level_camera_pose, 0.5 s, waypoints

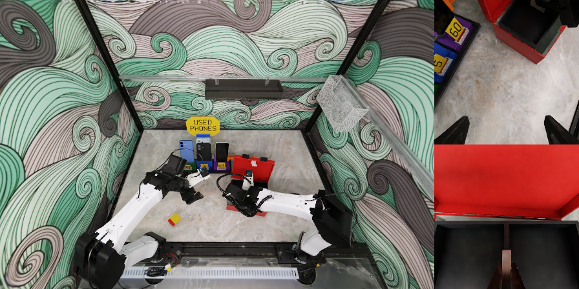R 160 800 373, 23 70 67, 97 -15 -18, 8. L -80 726 345, 52 82 25, 43 0 -90, 83. Camera 894, 1 77 64, 100 -1 0
R540700343523570567597485482008 L480681336552582525543500410083

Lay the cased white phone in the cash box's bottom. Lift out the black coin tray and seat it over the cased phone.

R538700344514570570598498482000 L480682336552582524543500410082
